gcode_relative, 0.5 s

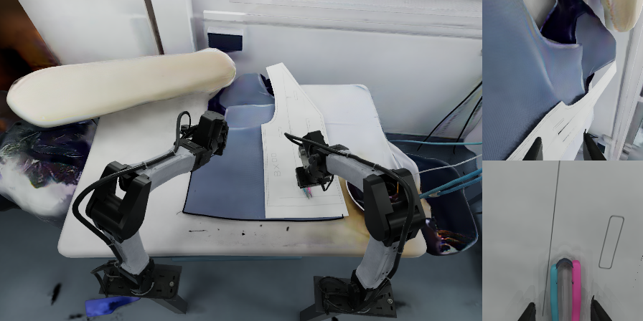R 359 -177 28, 21 7 -98, 28 -96 -1, 41. L 463 118 150, 80 -17 -58, 56 -12 82, 29. Camera -143 19 934, 53 3 -84, 7 -100 1

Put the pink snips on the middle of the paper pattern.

T1 G91 G1 X-29.2 Y-19.3 Z71.4 A0.1 B0.0 C0.0 S42.1
T2 G91 G1 X-0.6 Y0.7 Z1.5 A0.0 B0.0 C0.0 S30.4
